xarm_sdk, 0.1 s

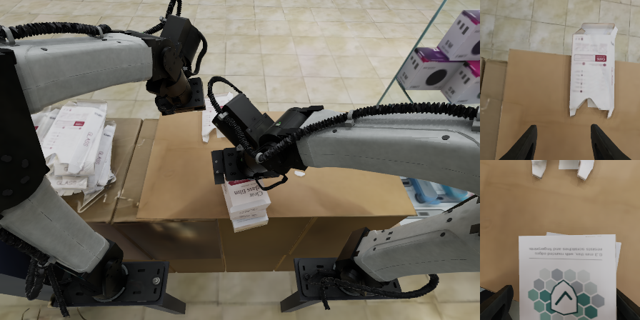R 221 -17 86, 40 24 -88, 21 -96 -17, 93. L 384 110 130, 49 -2 -87, 10 -99 8, 55. Camera -85 -5 555, 58 -3 -82, -2 -100 2
right.set_servo_cartesian([221.1, -17.0, 86.3, -169.3, -25.8, 7.9])
right.set_gripper_position(842)
left.set_servo_cartesian([384.3, 109.7, 129.6, 174.8, -28.9, 8.3])
left.set_gripper_position(496)

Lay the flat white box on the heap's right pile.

right.set_servo_cartesian([223.4, -20.9, 95.0, -168.1, -27.3, 6.4])
right.set_gripper_position(850)
left.set_servo_cartesian([384.5, 109.6, 129.7, 174.8, -29.0, 8.3])
